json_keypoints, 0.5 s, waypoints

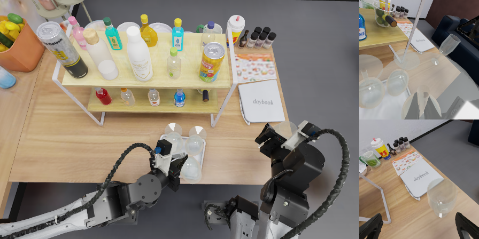R 232 -335 261, 81 -33 -48, -48 -85 -21, 93. L 162 -37 247, 64 -68 -36, -57 -74 36, 8. Camera 46 -16 828, 38 -1 -93, 1 -100 2
{"right": {"points": [134.9, -294.5, 318.9, 259.1, -286.6, 272.9, 204.7, -382.7, 248.6]}, "left": {"points": [85.1, 44.2, 290.7, 154.3, -47.1, 252.5, 170.2, -26.6, 242.4]}}

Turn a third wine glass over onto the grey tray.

{"right": {"points": [140.0, -313.9, 297.3, 256.6, -318.1, 234.1, 197.3, -414.0, 231.7]}, "left": {"points": [84.1, 33.5, 262.4, 153.9, -55.2, 220.3, 168.2, -41.3, 219.5]}}
